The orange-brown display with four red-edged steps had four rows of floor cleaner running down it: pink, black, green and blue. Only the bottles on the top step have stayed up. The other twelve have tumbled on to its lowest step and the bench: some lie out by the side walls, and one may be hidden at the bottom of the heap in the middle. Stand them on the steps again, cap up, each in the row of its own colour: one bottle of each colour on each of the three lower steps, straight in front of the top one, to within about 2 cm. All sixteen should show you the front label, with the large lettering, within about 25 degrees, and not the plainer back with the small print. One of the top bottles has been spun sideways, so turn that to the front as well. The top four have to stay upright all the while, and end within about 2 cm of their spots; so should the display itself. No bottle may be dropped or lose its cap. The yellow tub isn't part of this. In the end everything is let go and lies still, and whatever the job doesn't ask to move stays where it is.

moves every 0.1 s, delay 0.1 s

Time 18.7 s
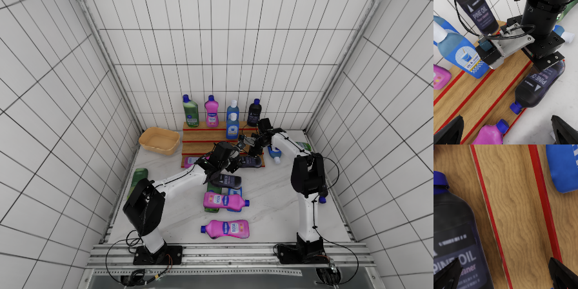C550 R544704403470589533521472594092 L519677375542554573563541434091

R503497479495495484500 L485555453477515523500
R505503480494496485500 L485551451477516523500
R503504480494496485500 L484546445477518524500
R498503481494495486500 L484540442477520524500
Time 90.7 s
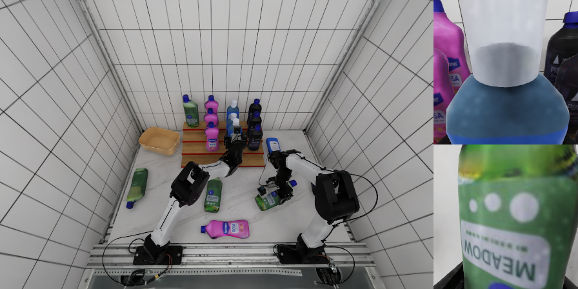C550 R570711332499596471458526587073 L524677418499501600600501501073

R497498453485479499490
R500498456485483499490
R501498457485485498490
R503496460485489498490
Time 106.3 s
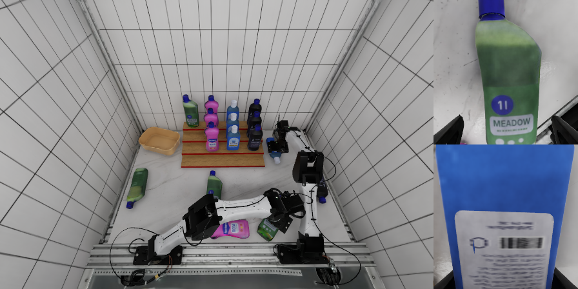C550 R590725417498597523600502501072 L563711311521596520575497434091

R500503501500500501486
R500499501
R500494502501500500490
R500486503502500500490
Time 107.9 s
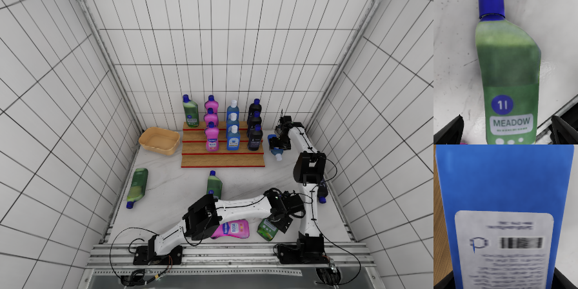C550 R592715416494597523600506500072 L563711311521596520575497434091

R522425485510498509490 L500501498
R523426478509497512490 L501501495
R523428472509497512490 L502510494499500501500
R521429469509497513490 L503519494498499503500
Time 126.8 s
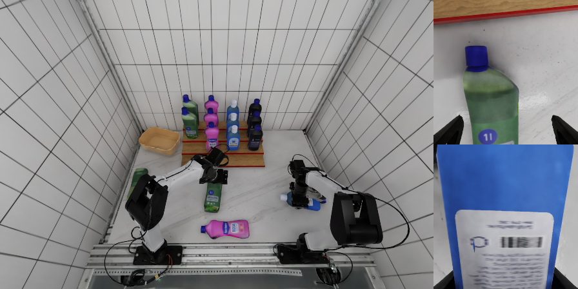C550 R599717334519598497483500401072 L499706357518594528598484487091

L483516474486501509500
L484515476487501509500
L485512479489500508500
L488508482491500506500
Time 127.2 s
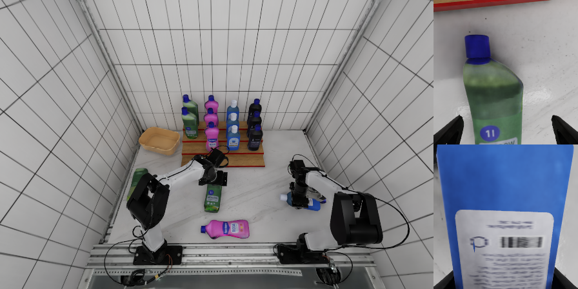C550 R599717334519598497483500401072 L497709354515597521599488488091

L490504486493500505500
L493503490495500504500
L495501494497500502500
L497502496
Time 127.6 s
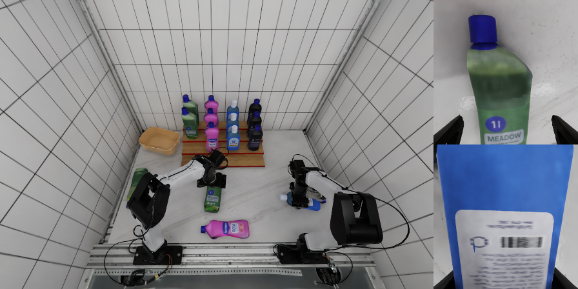C550 R599717334519598497483500401072 L495710351511598516599491489091

L498501498
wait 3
R500503500 L500509500498500502500
R500507500500500499490 L501517500496501503500
R500514500 L501528499494501505500
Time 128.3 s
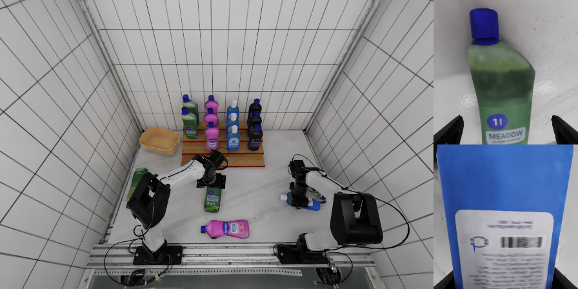C550 R599718334519598497483500401072 L495712350510599514599492489091

R500519501 L502533500493501506500
R500520502 L503530502494501505500
R500519503 L504527505495501504500
R500514503 L505519505497500503500
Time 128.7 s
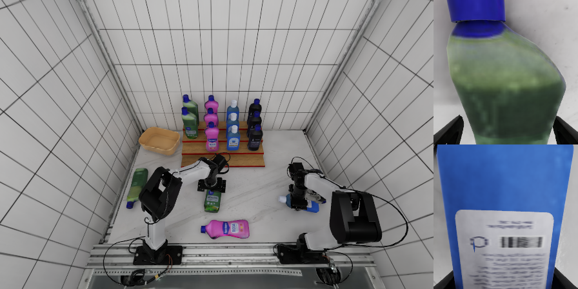C550 R599722333519598497483500401072 L494723349502600504599498489091

R499510502 L504513505
R499507500498500499490 L503505504
R499507498497500499490 L503501504
R499507497497500499521 L503500503500500500472
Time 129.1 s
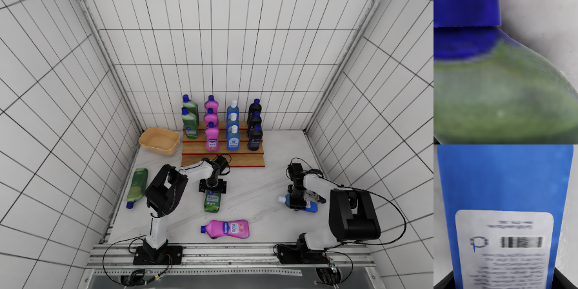C550 R599723334519598498483501401072 L494726349501600503599499489091

R499506497497500499521 L503500503500500500472
R499506497497500499516 L502500503500500500484
R500506497497500499500 L501501503501500500484
R499502497497500499500 L502495504501500500485
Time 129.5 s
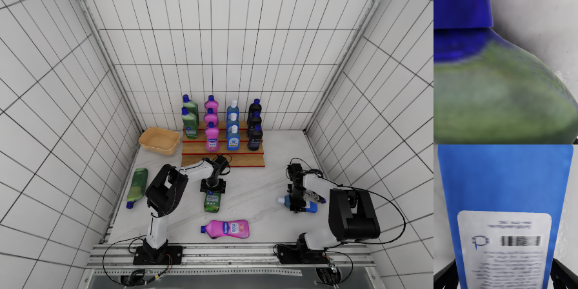C550 R599724334519598498483501401092 L495726349501600502599499489079

R499497497497500499500 L503489505
R497487498 L504479506503500499490
R496477500 L504469506504500499490
R495468501 L504455506505500498490
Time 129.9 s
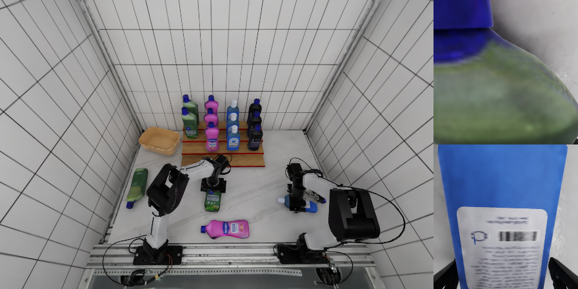C550 R598721334519598497483500401092 L495725350501600502599500489079

R495462499499500498500 L505444506506500497490
R495462495 L502437509510500496490
R496463492497501498500 L498432511514500495490
R497466491495495499500 L492433518520500495490
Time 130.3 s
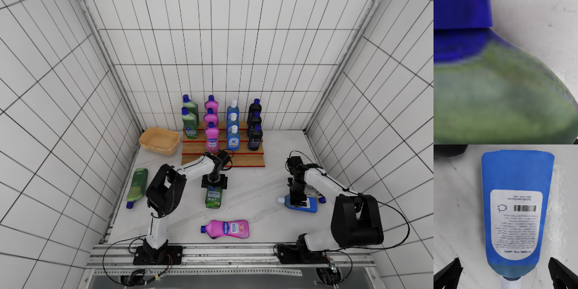C550 R596709337520598501484504401092 L497716352502600505599499489079

R497467490494489499500 L488436525525500495490
R498475490494481499500 L485442533529500495490
R498482491493475499500 L482447537532499495490
R500490492493472499500 L478452542534498496490
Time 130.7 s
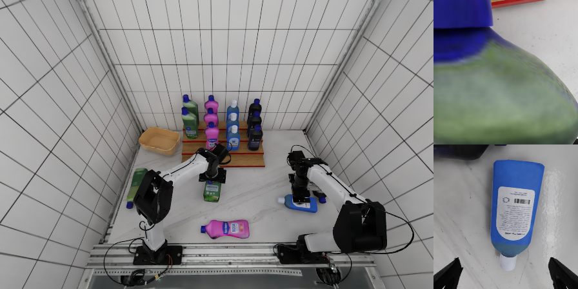C550 R595701336520598501496502400092 L494703358505597524599498488079

R499493495493470499500 L478452545536498496490
R499494498494469499500 L481448549538498496490
R499495499495469499500 L482443552540498495490
R499496500495469499500 L483439554542497495490
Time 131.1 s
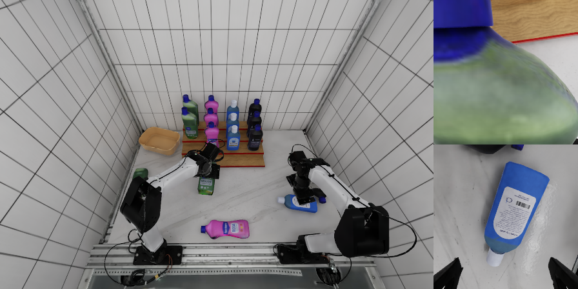C550 R595700335520598501520497402092 L487699365504591542599500489079

R499497500495468500500 L482436556543497495490
R499499500496476500500 L489441546536497495490
R499500500496476500500 L489438547537497495490
R499501500496475500500 L487435549540497495490
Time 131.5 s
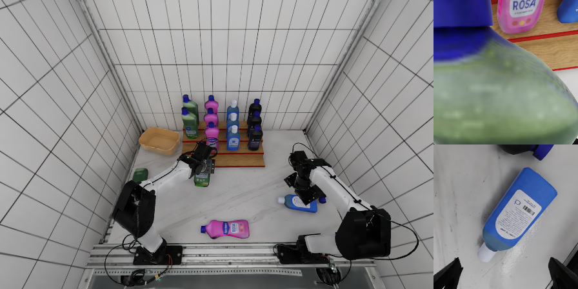C550 R595699335520598503544493411092 L482695375504579561599503490079

R499501500497480501500 L489438541535497495490
R499502500497479501500 L484432544538496495490
R498502500497485501500 L490432537534497494490
R498503500497481501500 L487429541539496494490
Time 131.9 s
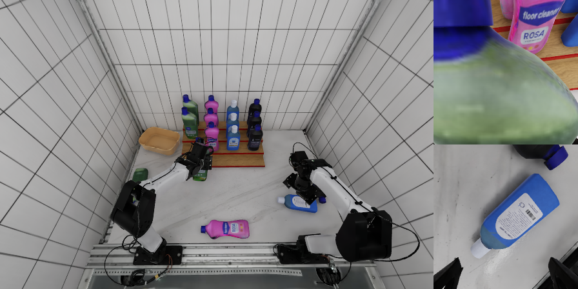C550 R594698335520598503563490423092 L478693384503568573599505491079

R498502500498486502500 L490431533534496494490
R498503500498482502500 L485428538539495494490
R498502501498486502500 L489430532534496494490
R498503501498482502500 L484428537539494494490
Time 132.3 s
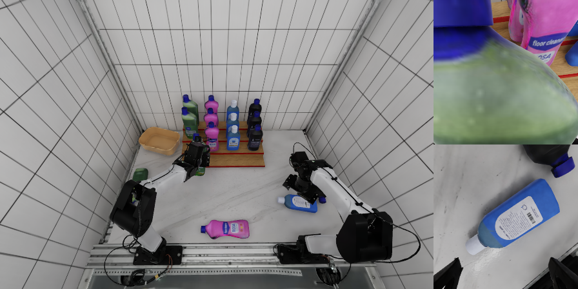C550 R595698334520598504572488432092 L475690389503558581600506492079

R498503502498486503500 L487432531534495494490
R498503502498482503500 L484434533537494494490
R497503502498478503500 L480436535538494495490
R497504502497474503500 L480440534538494495490
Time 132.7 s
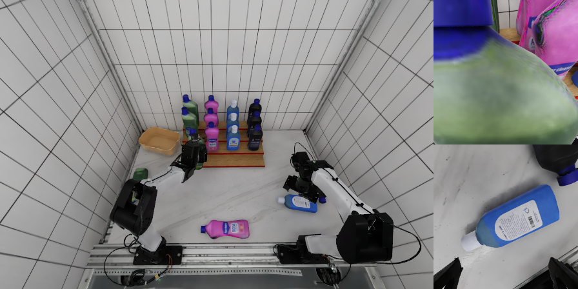C550 R595699334519598504583486446092 L471686397501544590600506496079

R497504502497472503500 L480440531537495495490
R497504502497471503500 L484437526536496495490
R497504502497470503500 L487434522536497494490
R496504503497469503500 L488434519536499494490
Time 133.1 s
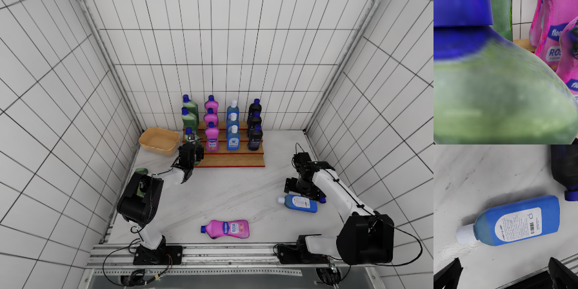C550 R595699334517598505594485469092 L466688403497533594600507500079

R496504503497469503500 L488437517535499494490
R496505503497469503500 L488440515533500494490
R497505503497469503500 L489441513533501494490
R497505503497469504500 L493438509530501494490
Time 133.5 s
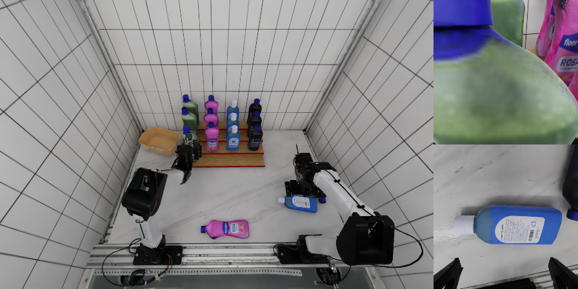C550 R595700334515599505599485497092 L463690407497524597600506502079

R497505503497468504500 L496435506528501495490
R496506503497468504500 L499433504527501495490
R496507503497468504500 L499433503526501495490
R496507503497468504500 L498436502525500495490
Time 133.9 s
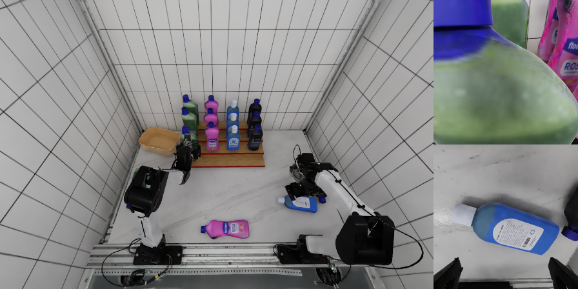C550 R595701334513599506596486526092 L462689408498520598600505501079

R496508503497469504500 L498439502523500496490
R496509502497469504500 L497442501522500496490
R496510502497469505500 L497446501520500496490
R496511502496468505500 L498450500519500495490
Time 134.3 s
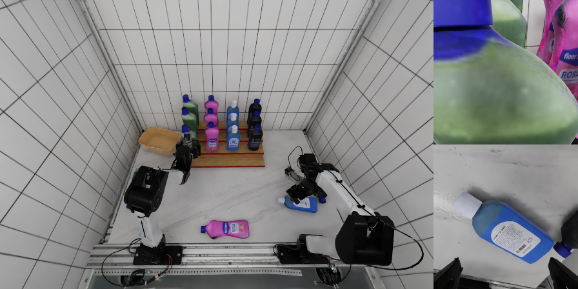C550 R596702334511599506586488549092 L462686409498515599600505501079

R496511503496468505500 L499455499517500495490
R496512502496468505500 L501462499514500496490
R496513502496468505500 L501473499511500497490
R496513501496468506500 L501484500507500498490
